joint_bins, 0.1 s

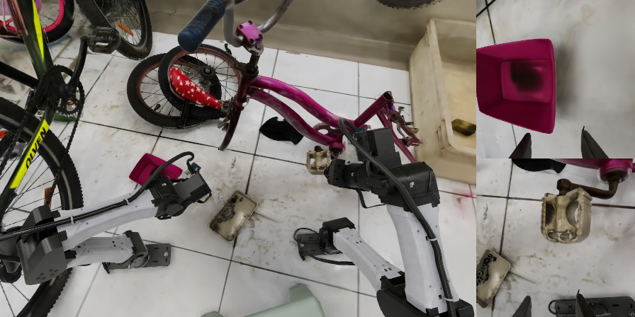R joints 9 46 72 -88 -2 21, 142 -280 261, 48 11 -87, -15 -97 -20, 33. L joints -60 71 44 -57 -35 -21, 185 188 101, 54 22 -81, -44 -74 -50, 38. Camera -126 -6 877, 47 -3 -88, -6 -100 0

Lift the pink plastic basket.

done
